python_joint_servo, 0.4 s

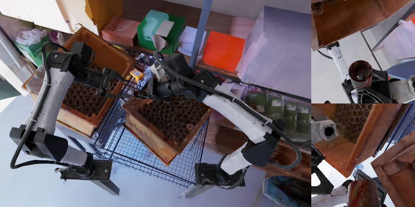R joints 51 88 97 -50 -19 52, 217 53 1162, 18 77 -61, 23 -63 -74, 29. L joints -8 82 96 -88 61 -76, 225 127 1177, 1 -88 -48, 85 -24 47, 55. Camera -179 0 1715, 54 1 -84, 4 -100 1
right.servo_j([0.898, 1.534, 1.694, -0.872, -0.334, 0.909])
right.gripper.move(0.029)
left.servo_j([-0.145, 1.433, 1.679, -1.541, 1.062, -1.321])
left.gripper.move(0.055)

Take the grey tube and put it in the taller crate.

right.servo_j([0.898, 1.534, 1.694, -0.871, -0.333, 0.909])
right.gripper.move(0.000)
left.servo_j([-0.270, 1.355, 1.514, -1.234, 1.016, -1.607])
